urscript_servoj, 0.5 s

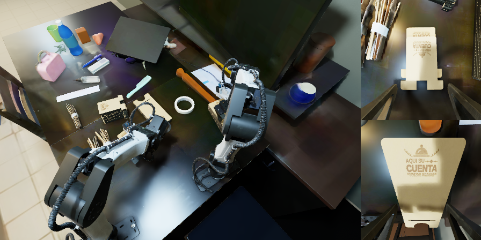R joints -48 86 59 -64 0 -43, 163 -409 78, -1 1 -100, -8 -100 -1, 94. L joints -56 104 61 -37 -28 -69, 255 -11 30, 48 14 -87, 27 -96 -1, 94. Camera -111 23 767, 45 -29 -85, -53 -85 1
servoj([-0.8359, 1.4986, 1.0232, -1.1122, -0.0024, -0.7496]) # right
rq_move(1) # right
servoj([-0.9852, 1.8163, 1.0630, -0.6470, -0.4918, -1.2105]) # left
rq_move(0) # left

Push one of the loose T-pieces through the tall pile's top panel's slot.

servoj([-0.8311, 1.4843, 1.0142, -1.0951, -0.0017, -0.7460]) # right
rq_move(0) # right
servoj([-0.9852, 1.8216, 1.0556, -0.6357, -0.4920, -1.2128]) # left
